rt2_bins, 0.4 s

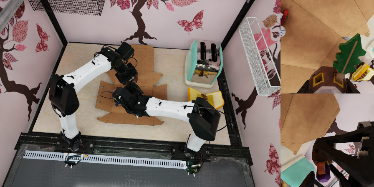R 287 10 193, 93 2 -37, 28 61 74, 35. L 327 22 172, 14 -40 -91, 53 -74 41, 48. Camera -184 -35 915, 50 1 -87, 6 -100 2

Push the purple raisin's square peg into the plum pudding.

0 128 128 128 128 128 128 155 128 128 128 128 128 128 140
